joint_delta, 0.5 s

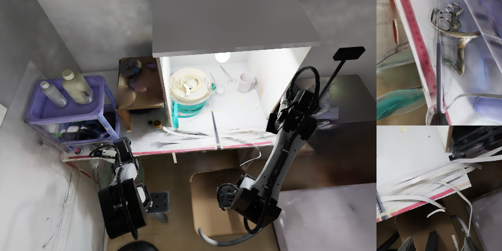R joints -37 60 74 -76 -8 -14, 193 -325 252, 46 -17 -87, -35 -94 0, 48. L joints 16 63 10 4 -24 -52, 218 346 24, 46 56 -69, 88 -33 33, 3. Camera -159 17 938, 49 -2 -87, -7 -100 -2

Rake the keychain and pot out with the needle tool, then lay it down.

R500500500500500500501 L501402469426501498497
